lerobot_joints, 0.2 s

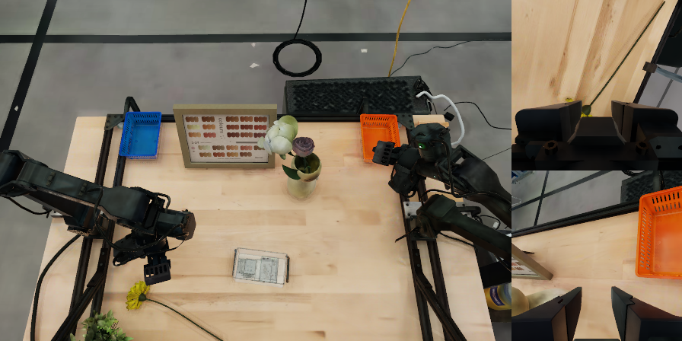R joints -48 30 31 -42 1 -134, 165 -319 182, 57 48 -67, 10 -85 -53, 26. L joints -10 80 53 -56 28 148, -134 236 132, -49 -1 -87, -83 -31 47, 32. Camera -275 -10 1047, 40 2 -91, 1 -100 -1
{"right_j1.pos": -48.0, "right_j2.pos": 30.2, "right_j3.pos": 31.1, "right_j4.pos": -41.8, "right_j5.pos": 1.1, "right_j6.pos": -133.9, "right_grip.pos": 32, "left_j1.pos": -10.4, "left_j2.pos": 79.5, "left_j3.pos": 53.2, "left_j4.pos": -56.4, "left_j5.pos": 28.2, "left_j6.pos": 148.0, "left_grip.pos": 40}

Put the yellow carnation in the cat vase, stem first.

{"right_j1.pos": -48.0, "right_j2.pos": 30.2, "right_j3.pos": 31.1, "right_j4.pos": -41.8, "right_j5.pos": 1.1, "right_j6.pos": -133.9, "right_grip.pos": 33, "left_j1.pos": -13.0, "left_j2.pos": 84.3, "left_j3.pos": 55.5, "left_j4.pos": -58.0, "left_j5.pos": 27.5, "left_j6.pos": 153.0, "left_grip.pos": 39}
